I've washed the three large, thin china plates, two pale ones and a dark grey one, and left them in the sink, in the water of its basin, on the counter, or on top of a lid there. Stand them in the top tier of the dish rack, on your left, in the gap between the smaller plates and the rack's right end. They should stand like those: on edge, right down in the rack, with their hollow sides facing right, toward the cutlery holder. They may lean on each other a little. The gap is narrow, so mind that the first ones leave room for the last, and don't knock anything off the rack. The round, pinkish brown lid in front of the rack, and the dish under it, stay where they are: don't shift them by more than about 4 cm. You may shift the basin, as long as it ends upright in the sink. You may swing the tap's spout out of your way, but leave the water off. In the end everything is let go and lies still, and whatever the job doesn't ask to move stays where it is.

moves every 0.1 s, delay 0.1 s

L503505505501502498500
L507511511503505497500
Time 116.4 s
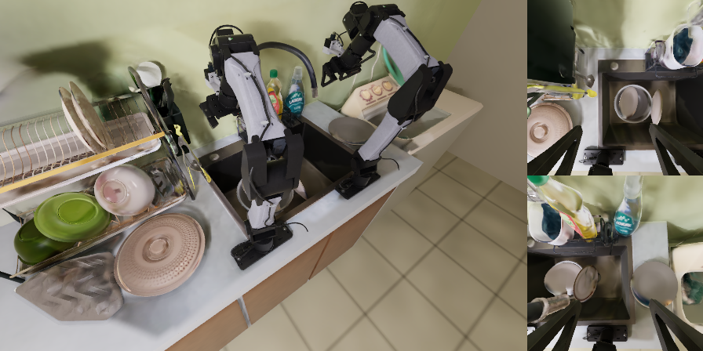C548 R563595453474589537583501555092 L470595388473588539581499559092

L513530517503508494487
L518545521503511491487
L520558521505513490476
L520563522507514490483
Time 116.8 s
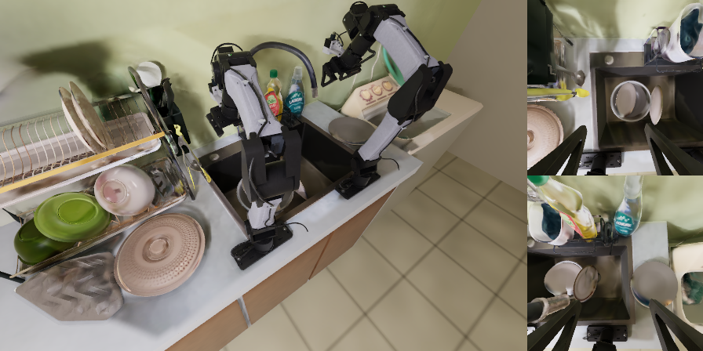C548 R563595453474589537583501555092 L472608391482591537583494556076

L517566520510513491474
L513565520513512492482
L511564517515510493489
L508563514517509493500
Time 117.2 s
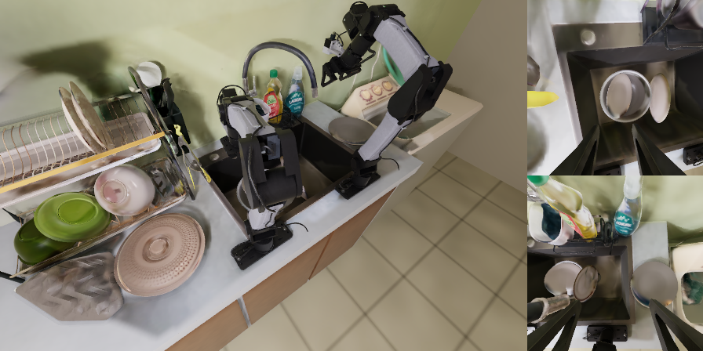C548 R563595453474589537583501555092 L478636391497593536587484548045

L503561507518506493500
L500559501518504493500
L498549495515501494500
L497541492512499495500
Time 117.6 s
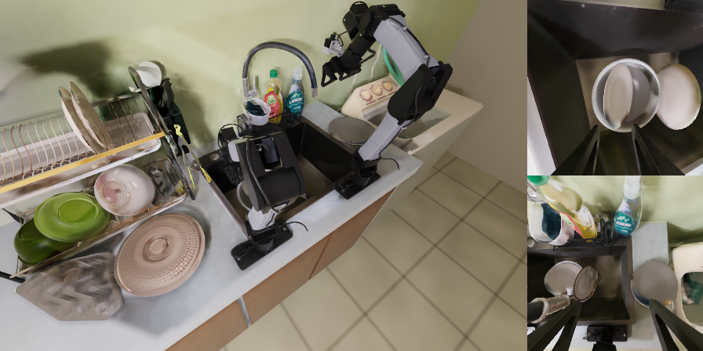C548 R563595453474589537583501555092 L480662386507591542585473546044

L497528493508498496500
L499520492505498496500
L500508498504500498500
L501502501504502499500
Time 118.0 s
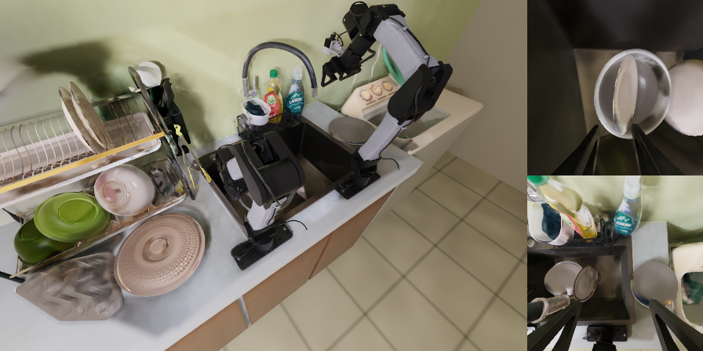C548 R563595453474589537583501555092 L480672381508589546581467549044

L502500502503503499500
L503501500502503499500
L503502498
L504502498
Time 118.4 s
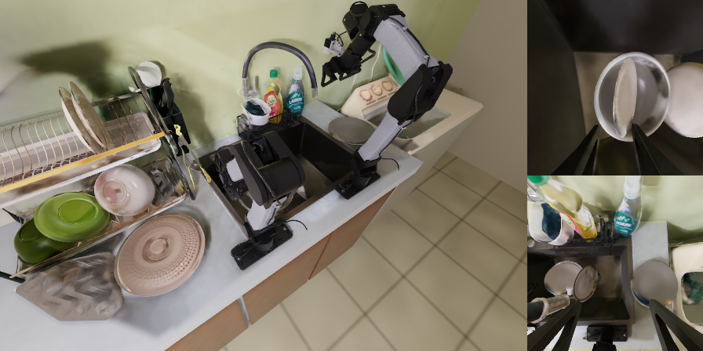C548 R563595453474589537583501555092 L479672382508587548581466548044

L503502498
L503501499
hold
hold
